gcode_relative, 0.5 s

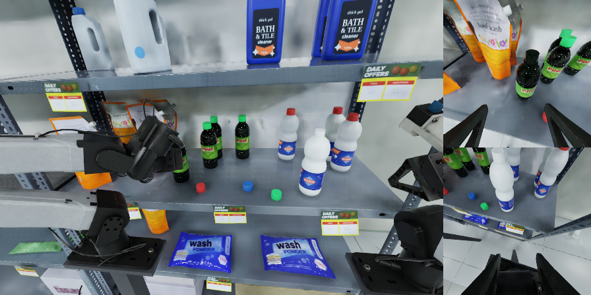R 77 -294 188, 70 17 -70, 28 -96 5, 56. L 217 261 149, 90 19 -40, 22 -98 2, 88. Camera -255 11 420, 89 13 -45, 12 -99 -5

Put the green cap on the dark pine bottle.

T1 G91 G1 X29.3 Y42.4 Z-36.8 A0.1 B7.4 C8.5 S55.6
T2 G91 G1 X17.1 Y-13.3 Z-19.3 A0.7 B-2.9 C3.1 S87.7
